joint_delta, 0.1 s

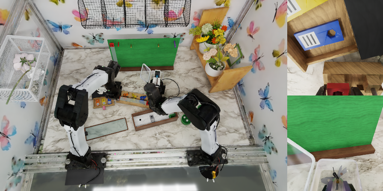R joints 40 119 55 40 50 20, 435 -73 81, 95 -16 -27, -17 -99 -2, 22. L joints -20 115 83 -57 11 -97, 340 154 41, -4 -17 -98, 98 -22 0, 30. Camera -91 16 901, 45 -1 -89, -3 -100 0

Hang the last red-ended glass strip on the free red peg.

R500500500500500500495 L500500500500500500486
